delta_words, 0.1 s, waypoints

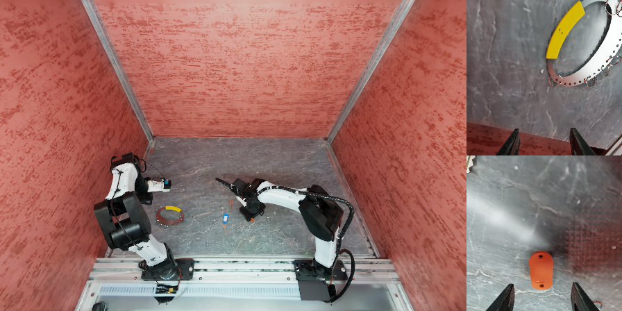R 95 865 340, 2 100 -2, 80 -1 59, 48. L -370 784 385, 0 100 -1, 29 -1 -96, 45. Camera 895, 1 78 63, 100 -1 0

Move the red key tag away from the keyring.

R down 9 near 1 cw 1 tipleft 1 close 5 L right 0 cw 1 open 1
